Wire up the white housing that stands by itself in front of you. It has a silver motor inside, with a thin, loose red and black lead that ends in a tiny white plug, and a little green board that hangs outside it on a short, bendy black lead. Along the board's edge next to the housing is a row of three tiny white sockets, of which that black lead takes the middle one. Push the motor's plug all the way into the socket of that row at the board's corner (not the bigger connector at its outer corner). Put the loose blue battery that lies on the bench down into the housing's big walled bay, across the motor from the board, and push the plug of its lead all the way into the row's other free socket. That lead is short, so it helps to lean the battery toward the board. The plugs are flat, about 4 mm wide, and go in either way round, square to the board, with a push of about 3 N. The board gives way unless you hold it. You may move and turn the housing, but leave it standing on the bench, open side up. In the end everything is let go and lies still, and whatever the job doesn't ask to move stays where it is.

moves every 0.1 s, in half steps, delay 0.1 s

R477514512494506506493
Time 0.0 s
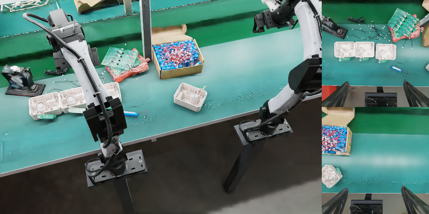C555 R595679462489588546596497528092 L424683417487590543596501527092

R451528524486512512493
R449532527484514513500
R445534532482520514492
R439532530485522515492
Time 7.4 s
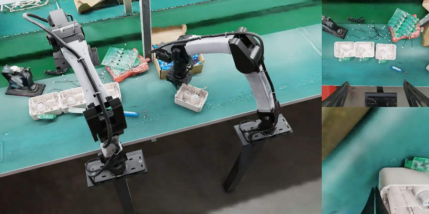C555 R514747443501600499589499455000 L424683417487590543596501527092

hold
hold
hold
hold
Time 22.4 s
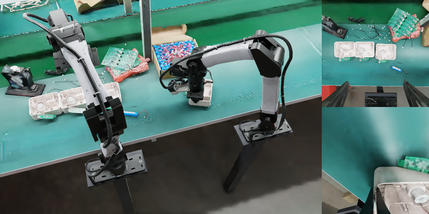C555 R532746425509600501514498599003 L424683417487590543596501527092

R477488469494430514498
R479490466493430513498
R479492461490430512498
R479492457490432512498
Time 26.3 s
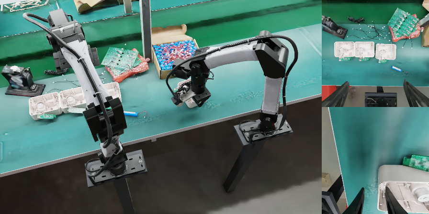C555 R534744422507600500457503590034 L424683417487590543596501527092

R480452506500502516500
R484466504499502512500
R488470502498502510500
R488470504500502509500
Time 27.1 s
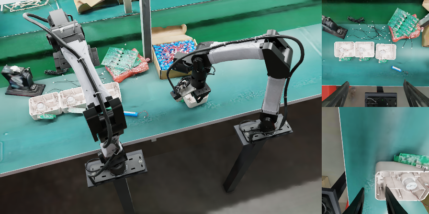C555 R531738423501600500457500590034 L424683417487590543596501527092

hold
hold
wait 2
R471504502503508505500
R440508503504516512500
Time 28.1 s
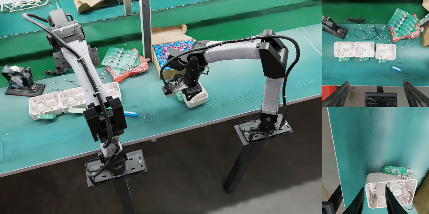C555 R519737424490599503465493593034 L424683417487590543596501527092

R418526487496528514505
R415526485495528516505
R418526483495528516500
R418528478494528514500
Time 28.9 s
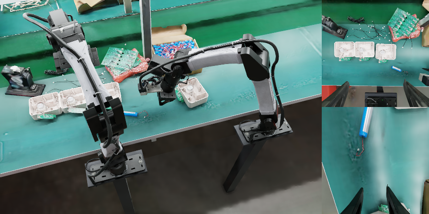C555 R492739422469595506488490599038 L424683417487590543596501527092

R425528470488526516500
R450528475490520507500
R460528476489518506506
R459526479492516506506
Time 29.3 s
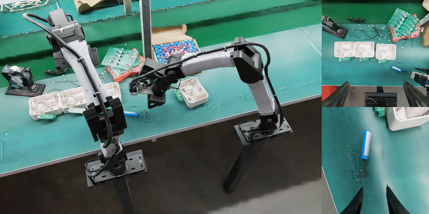C555 R482740419462592506499493600039 L424683417487590543596501527092

R458526477492514506500
R464528476494512506500
R469528480493510504500
R473526483495508503500
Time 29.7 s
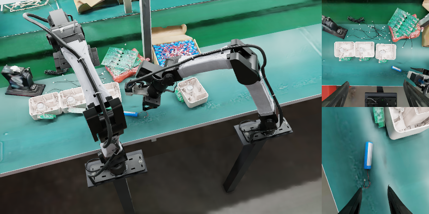C555 R477741417457590506504496600042 L424683417487590543596501527092

R475526484495508503500
R474526482495508503500
R476528481494508501500
R479528482496506500500
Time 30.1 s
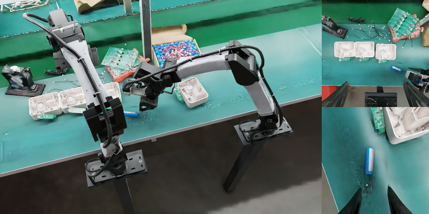C555 R474741416455589506507497600042 L424683417487590543596501527092

R484528486496504500500
R488526486
R489524488
R492526489
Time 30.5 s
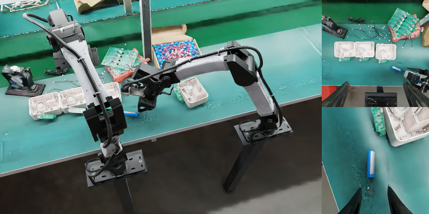C555 R472741416454589505508499600042 L424683417487590543596501527092

R492526489
R495524491
R497514495
R497504499
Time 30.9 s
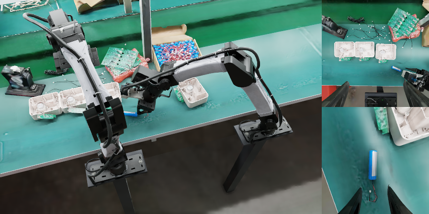C555 R472744414455589504509500600042 L424683417487590543596501527092

hold
hold
R492506498
R486512494502502499500
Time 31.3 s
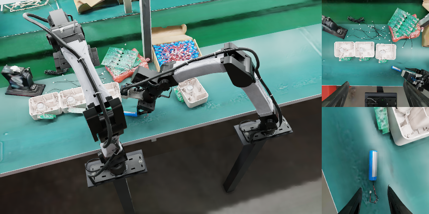C555 R471744414455589504509500600042 L424683417487590543596501527092

R484520491
R485522492502504499500
R490516498
R493512504502504499496
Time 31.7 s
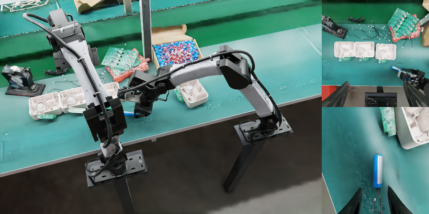C555 R468747412455589503509501600042 L424683417487590543596501527092

R493512508
R496508509
R498512508
R496514509
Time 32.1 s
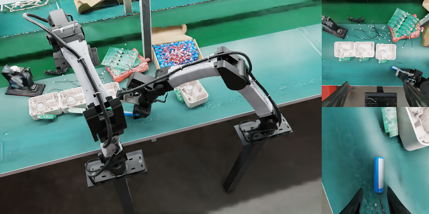C555 R467749411455589503510501599040 L424683417487590543596501527092

R496512509
R498514508
R495514507
R495510507
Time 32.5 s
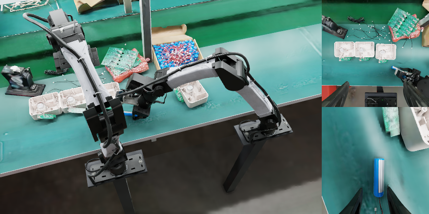C555 R466751412455589503510501599040 L424683417487590543596501527092

R499508507
R500504509
R499502507
R501500506
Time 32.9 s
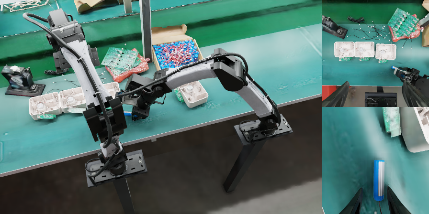C555 R466752412455589503510501599040 L424683417487590543596501527092

R502502508
R502502508
R503502505
R502502504
hold
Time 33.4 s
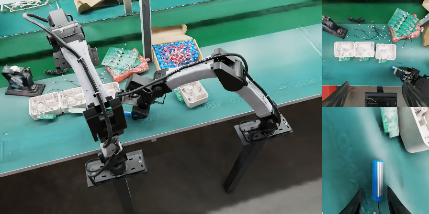C555 R466752412455589505511500599040 L424683417487590543596501527092

R501502502502500499460
R501502502500500500460
R502502499500500500482
R502502499500500500482
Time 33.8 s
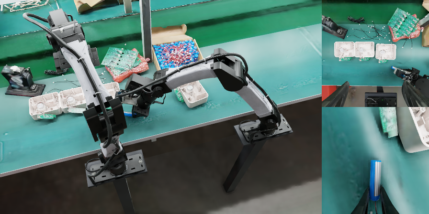C555 R466752413455589505511500599018 L424683417487590543596501527092

R502502499500500500482
hold
R504502498
R504502498
R504502498
R504502500
R504502500
R504502498
R504502498
R504502498
R504502500
R504502500
R504502500
R504502500
R509482495490512498490
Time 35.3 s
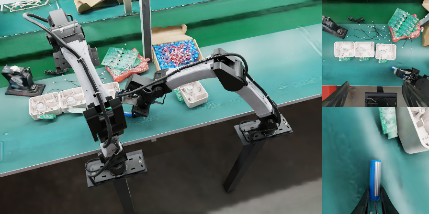C555 R465752413454589505511500599018 L424683417487590543596501527092

R513462491481526499490
R532446492473538501490
R545432494469544505490
R552424499468548508490
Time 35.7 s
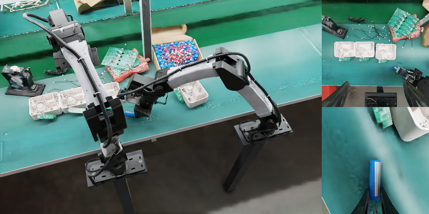C555 R470751412459591505523505597018 L424683417487590543596501527092

R547416502465548512490
R543418509466550513490
R545424512465552512490
R546434509464552510490
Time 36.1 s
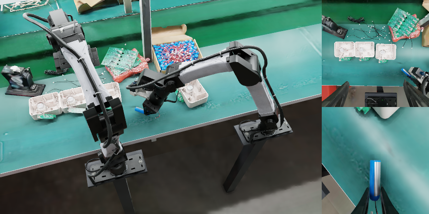C555 R481745411460592502545518587018 L424683417487590543596501527092

R545436508464550510490
R544440510464550510490
R544440510464550510490
R542442511465550507490
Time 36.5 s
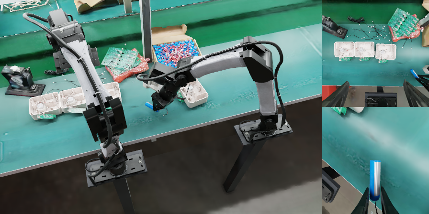C555 R490740413460592499566529570018 L424683417487590543596501527092

R540444511465548507490
R535448511465548507490
R536450512465550507490
R534452513465550507490
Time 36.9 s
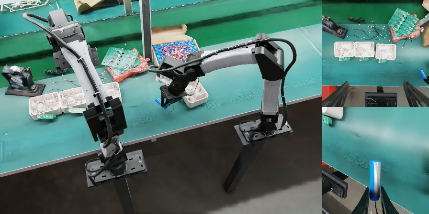C555 R499736414461592496581537546018 L424683417487590543596501527092

R533452514465550507490
R531452515466548505490
R531454515466548505490
R528456514466548505490
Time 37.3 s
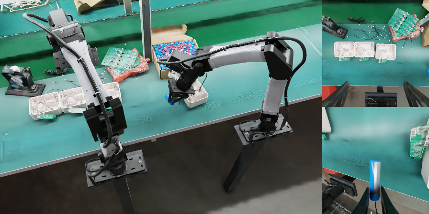C555 R506734417461592492590540518018 L424683417487590543596501527092

R526458515466548505490
R526458518468548504490
R526460518468548504490
R524462519468548504490
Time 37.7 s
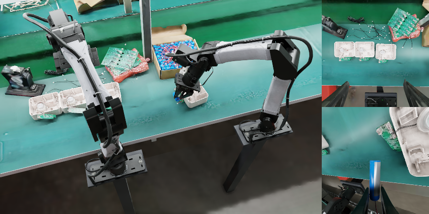C555 R512731420461592489592538490018 L424683417487590543596501527092

R522464520468548504490
R523466522467548502490
R523466522469548501490
R519466524469546501490
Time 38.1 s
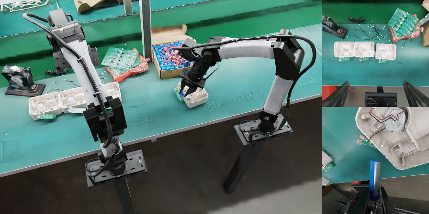C555 R517730423462591485587530462018 L424683417487590543596501527092

R518466525469546501490
R516466525469546501490
R512464527471548502490
R510464531471548502490
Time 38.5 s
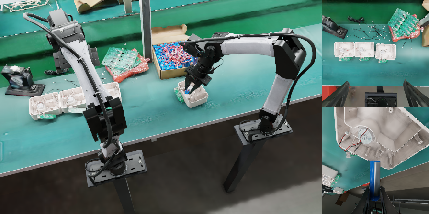C555 R523730427464591480577517438018 L424683417487590543596501527092

R509464534471548502490
R505466536474544503490
R500466534477540503490
R497470529480534504490
